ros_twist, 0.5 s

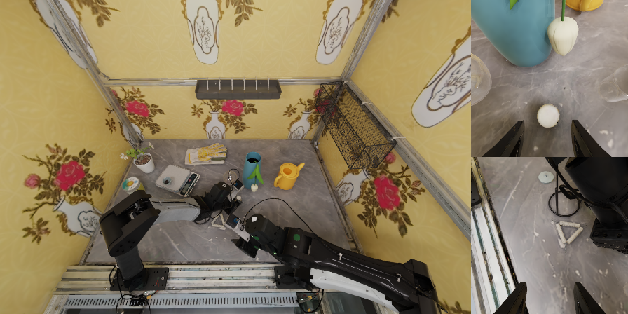R 120 -64 142, 31 62 -72, 90 -45 0, 46. L 307 -59 46, 47 -55 -69, -76 -65 0, 47. Camera -60 -59 800, 64 0 -77, -1 -100 -1

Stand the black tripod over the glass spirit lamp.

right_twist: {linear: {x: 0.069, y: 0.121, z: 0.030}, angular: {x: 0.37, y: -0.31, z: -0.09}}
right_gripper: {position: 0.045}
left_twist: {linear: {x: 0.050, y: 0.022, z: 0.150}, angular: {x: 0.07, y: 0.06, z: 0.14}}
left_gripper: {position: 0.048}
